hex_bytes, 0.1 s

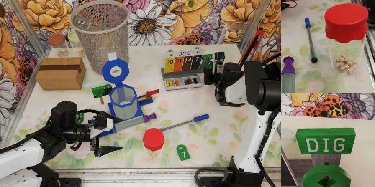R 304 646 625, -10 32 94, 99 0 11, 37. L -98 596 275, 93 34 11, 7 14 -99, 95. Camera 721, -3 80 60, 100 3 0

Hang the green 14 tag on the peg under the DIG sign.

7FC801800800800800A9D800800800800800800002
